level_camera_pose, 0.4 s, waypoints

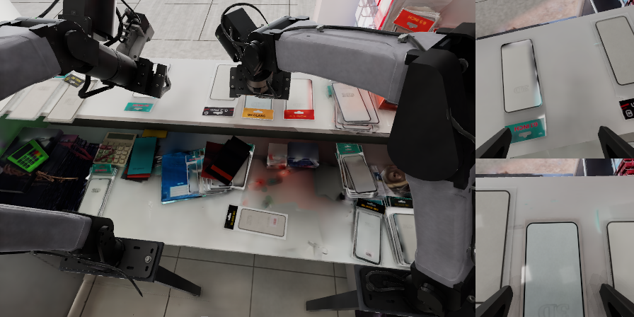R 38 425 483, 8 80 60, 99 -1 -12, 91. L -224 367 460, 16 77 62, 95 6 -31, 91. Camera 804, -4 84 54, 100 5 0
R510606371508580560599499488091 L444592365516577562595506469091

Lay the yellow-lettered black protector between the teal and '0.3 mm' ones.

R514595367507580559599500488092 L450598348521581554588507454092
